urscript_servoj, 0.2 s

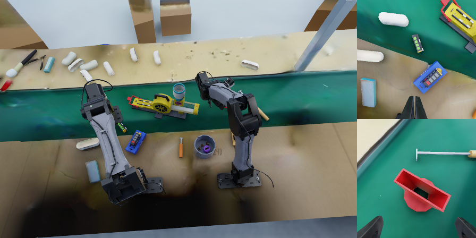R joints 18 113 80 -42 44 72, 425 -211 79, 38 -60 -70, -86 -51 -3, 91. L joints 20 69 78 -77 1 1, 233 320 230, 34 13 -93, 34 -94 -1, 3. Camera -193 49 982, 48 -1 -88, -6 -100 -2
servoj([0.3164, 1.9658, 1.3939, -0.7306, 0.7715, 1.2508]) # right
rq_move(3) # right
servoj([0.3577, 1.1990, 1.3599, -1.3397, 0.0096, 0.0107]) # left
rq_move(248) # left

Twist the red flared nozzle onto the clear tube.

servoj([0.2595, 2.0380, 1.3402, -0.5329, 0.7647, 1.1707]) # right
rq_move(2) # right
rq_move(250) # left
